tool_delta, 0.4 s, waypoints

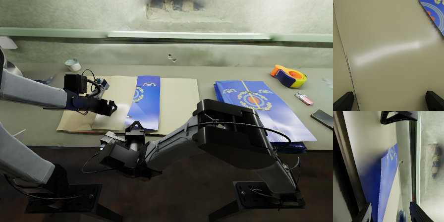R -115 477 330, -9 21 97, 12 -97 22, 51. L -280 504 477, 24 74 63, 94 -1 -34, 91. Camera 536, 1 75 66, 100 -1 0

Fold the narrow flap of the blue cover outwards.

R522497510500501501499 L490502506498497504501
